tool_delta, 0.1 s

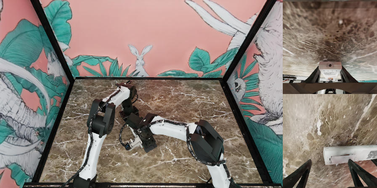R 20 844 345, -4 100 9, -51 -9 86, 89. L -55 864 474, 16 93 -33, 87 3 50, 48. Camera 881, 0 78 63, 100 0 0

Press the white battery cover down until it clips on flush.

R500499510500500500499 L504504506499501499482
